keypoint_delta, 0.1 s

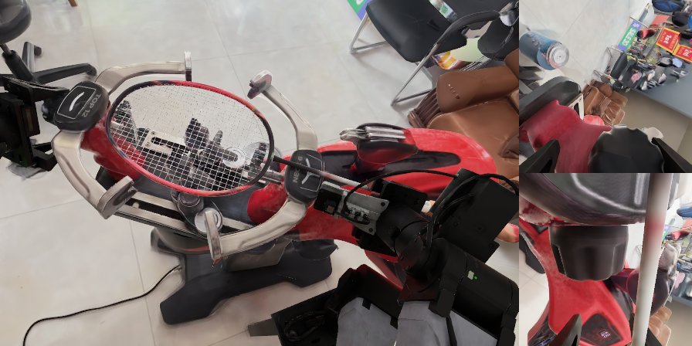R 254 436 204, 1 71 70, 19 -69 69, 46. L -257 471 330, 50 48 72, 1 -83 55, 88. Camera 1479, 15 87 47, 99 -17 0

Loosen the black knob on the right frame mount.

R506490505515489516513481508 L498494502516461495498487527
